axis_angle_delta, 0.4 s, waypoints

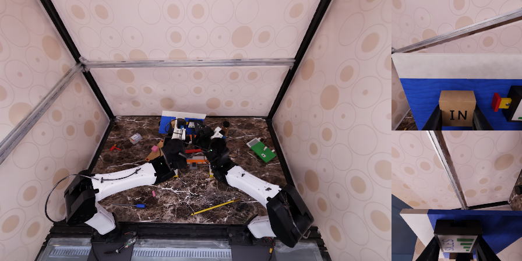R 375 -55 324, 89 45 10, -4 28 -96, 42. L 359 34 341, 98 18 2, 18 -94 -28, 36. Camera -121 -72 885, 64 2 -77, 2 -100 -1

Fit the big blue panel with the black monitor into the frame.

right position: 0.0 0.9 0.3; rotation: -0.10 0.41 -0.90 0.5; gripper: 0.0
left position: 0.1 -0.1 -0.1; rotation: 0.45 0.11 -0.88 0.6; gripper: 0.0
